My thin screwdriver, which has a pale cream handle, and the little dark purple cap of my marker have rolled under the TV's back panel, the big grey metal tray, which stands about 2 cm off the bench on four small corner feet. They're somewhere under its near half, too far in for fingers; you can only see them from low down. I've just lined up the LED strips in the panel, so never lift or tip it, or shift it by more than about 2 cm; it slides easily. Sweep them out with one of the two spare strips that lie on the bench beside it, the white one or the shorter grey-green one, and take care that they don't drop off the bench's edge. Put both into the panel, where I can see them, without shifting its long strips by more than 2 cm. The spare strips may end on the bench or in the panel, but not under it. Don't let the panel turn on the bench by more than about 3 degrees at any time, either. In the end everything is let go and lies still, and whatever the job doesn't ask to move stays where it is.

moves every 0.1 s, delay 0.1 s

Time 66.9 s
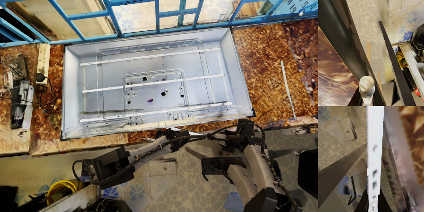C578 R577714244480598504524501597014 L494712244475597503489500401016

L505501502499499496486
L505501502499499496486
L505501502499499496490
L505501502499499496490
L505491498499499496490
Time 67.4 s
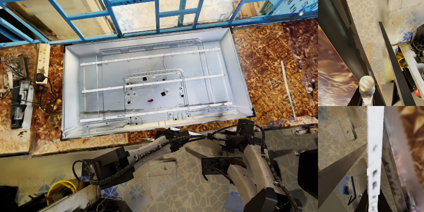C578 R577714244480598504524501597014 L494712244475597502489500401016

L506481494499499496490
L502469492499499497490
L499457491500499496490
L489445494
L483438495
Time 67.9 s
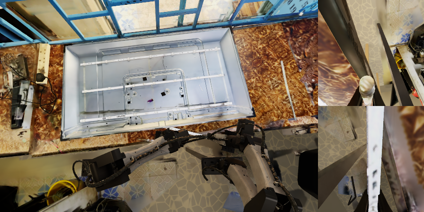C578 R577714244480598504524501597014 L494706242478598501491499400016

L477437495
L473438496
L480454497
L486470499
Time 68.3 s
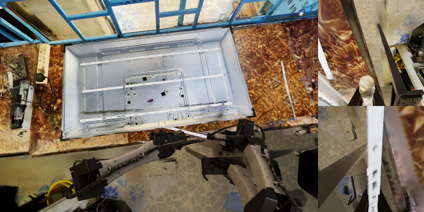C578 R577714244480598504524501597014 L489692240481598502491500400016

L491483500
L494487501
L496487502
L497487502
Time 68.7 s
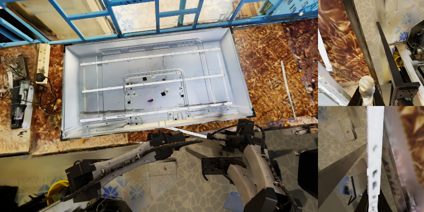C578 R577714244480598504524501597014 L487689240478598501491499400016

L499488502
L500490502
L500494502
L500498501
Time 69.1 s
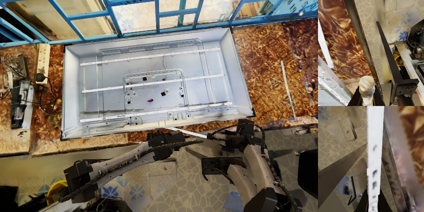C578 R577714244480598504524501597014 L487686240479598501491499400016

hold
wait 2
L490501511
L480502522
L471502530
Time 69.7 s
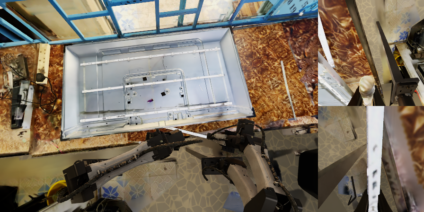C578 R577714244480598504524501597014 L484685243480598501492499400016

R500499500500498500490 L467504532
R500499499500495500490 L469505531500504501490
R500499500500493501490 L471506530500505501490
R500499499500492501490 L471506530500505500490
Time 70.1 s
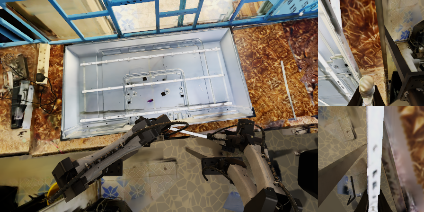C578 R577714244480598504522501598014 L473685254479598500494499400016

R499499498500492502490 L470506530500506500490
R499498498500492502490 L470506530500506500490
R498497497499492503490 L471506530500506500490
R498496497499492503490 L471506530500505500490
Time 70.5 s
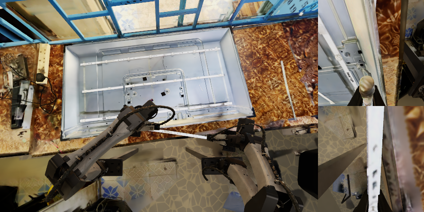C578 R578714244479598502513500599014 L463685264480598500493499400016

R498496497499492503490 L471506530500505500490
R497492496499492503490 L471507530500505501490
R497489495499492503490 L471507531499506501490
R497487494499493504490 L473508531499506501490
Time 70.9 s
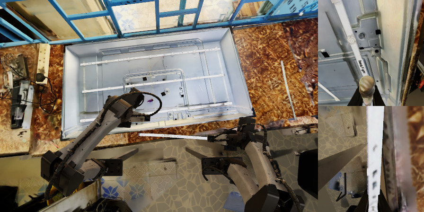C578 R578712245479598501505500600014 L452685273480598501493500400016

R497480493499494504490 L475514533499505500490
R496473492498495503490 L476520533499505500490
R496473492498496503490 L481521528499505500490
R496469491497498504490 L484528526499505500490
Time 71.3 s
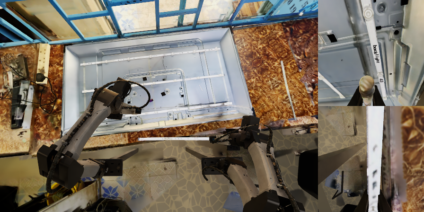C578 R579705246479598502500497600014 L442688282480598500492499400016

R496466488496499505490 L486533525500505500490
R496469489496500505490 L489533522500504500490
R502467491496503505490 L489536517
R508466492495505505490 L491538513
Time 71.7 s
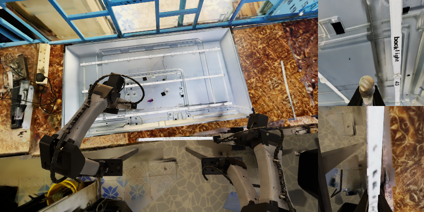C578 R580695247478597502500498600014 L437695289480598502490500401016

R508471493496505504490 L493534509
R513481497496510504490 L497531506
R518490497495515504490 L500528502
R525494502496521504490 L501523500
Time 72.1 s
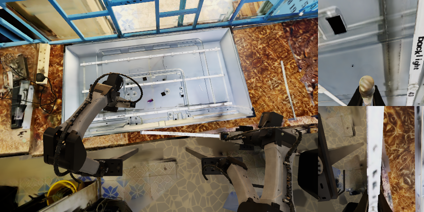C578 R586687248477597504511499599014 L436701292480598503488501401016

R528494506498523503490 L500520498
R528495507499524502490 L500516498498500500517
R530496509500525502490 L500515496497500500517
R531497510500526501490 L500515495497500501515
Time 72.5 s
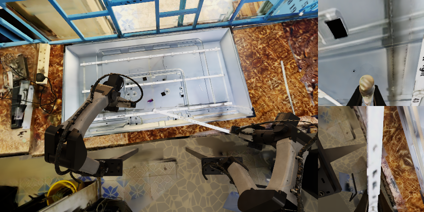C578 R595686250477597506531501595014 L436702292481598504488501401024

R532498511501527501490 L499515494496500501500
R533498511501527501490 L499499494497500500500
R535498510501527501490 L499480496
R535499508501526501490 L494465491
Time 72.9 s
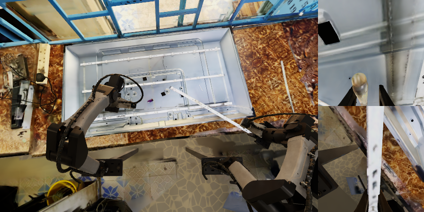C578 R607685253480597512557502582014 L435704290480598500488498401032

R535500506501525501490 L489454487
R528500505501521501490 L488454486
R528500503502519501490 L485455482
R529501502502519501490 L483459478500500500500
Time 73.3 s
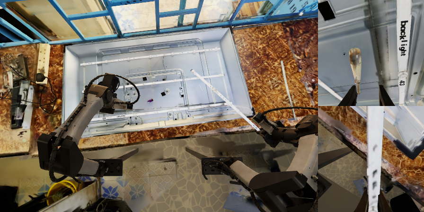C578 R617686255483597516574502568014 L432694287480598501489499401032

R529501501502519501490 L482462477
R532503500502520501490 L479466472500498501500
R534503499502520501490 L475470468499497502500
R532503498502519501490 L476476468499497502500
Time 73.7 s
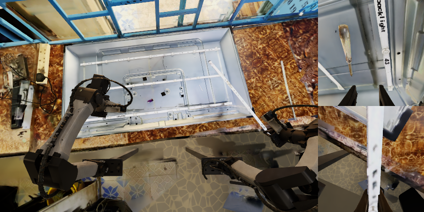C578 R626687254487597518585502553014 L426684281480598502491500400032

R533504498502519501490 L473482466498496502500
R533505497502519501490 L471486465499495503500
R534505496502518501490 L471489465499494503500
R535506494502518500490 L470489465499494503500
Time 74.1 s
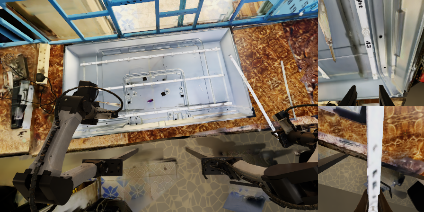C578 R637688253490597520593502537014 L416680271478597499498499400032

R536506493502518500490 L470489465500494503500
R535506493502518500490 L471490466500494503500
R524518496501513500490 L471490466500495503500
R513529499500508500490 L471490466499495503500
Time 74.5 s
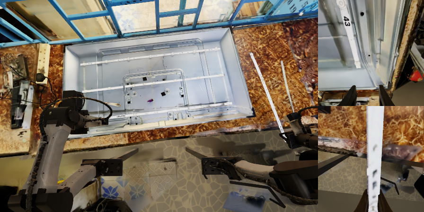C578 R647691251494597522598502522014 L407678261475597498507500400032

R504536500499505500490 L472491467499495503500
R501542498498503500490 L472492466499495503500
R502543498498503499490 L472492465499496503500
R504540499 L473492466499496503500
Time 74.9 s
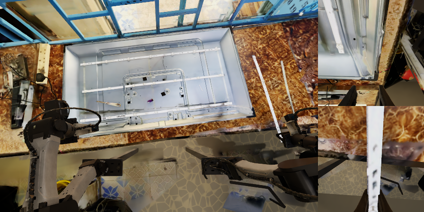C578 R647700251493597521598503519014 L398676252474596495516500401032

R504537500 L483493477
R504533500 L494496489499502501500
R503530500 L500498496499504500500
R502527500 L502498497
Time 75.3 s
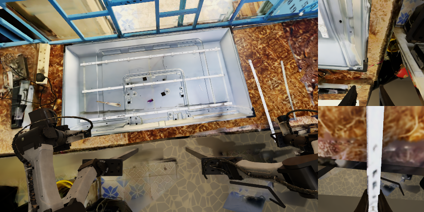C578 R648711251494598521598502518014 L392675246472596494520500402032

R501519499 L502498497
R500512499 L502498497
R499507499499501500527 L502498498
R498507498499501501527 L502499498
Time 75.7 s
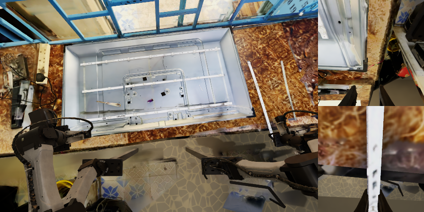C578 R649715251496598521598500518016 L392674245472596494518499402032

R496507497499501502521
R496507497
R496506497
R497504498
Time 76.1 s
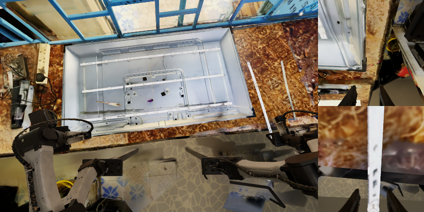C578 R649716251495598521598501518040 L392674245472596494518499402032

R498502498
hold
R500487496
R500473493
R501458493
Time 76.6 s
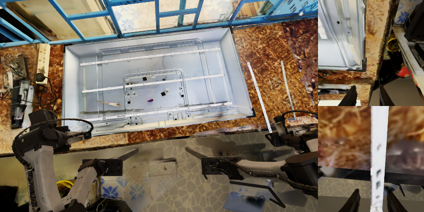C578 R647716250492598520598504517040 L392674245472596494518499402032

R505446495
R507446496501499496500
R502454495
R497463494
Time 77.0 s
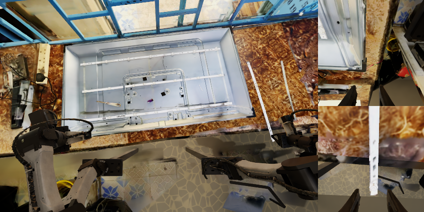C578 R649704250495598521599502516040 L392674245472596494518499402032

R497468495
R499469496
R501471497
R502473497
